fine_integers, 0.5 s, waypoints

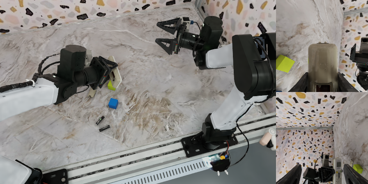R 386 -216 192, 60 80 -1, -2 0 -100, 74. L 316 -16 123, 44 -72 -53, 12 -54 83, 48. Camera -126 -4 698, 49 -12 -86, -25 -97 0
38619,-21617,19188,-15198,5199,-4856,7371,31606,-1570,12311,21284,3929,4227,4789

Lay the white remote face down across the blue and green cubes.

38683,-21629,19257,-15227,5134,-4923,7402,30029,-338,11048,25486,2501,5472,445
